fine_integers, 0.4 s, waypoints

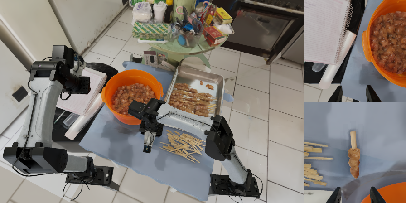R 195 60 80, 1 1 -100, 13 99 1, 41. L 302 357 272, 41 1 -91, 3 -100 0, 34. Camera -105 41 853, 53 3 -85, 7 -100 1
19517,6034,7958,2043,31231,169,4093,30211,35746,27166,-30679,-479,-6518,3379

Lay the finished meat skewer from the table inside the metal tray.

19343,6203,6545,1765,31305,-190,4225,28367,37742,29848,-30334,-121,-7347,3296
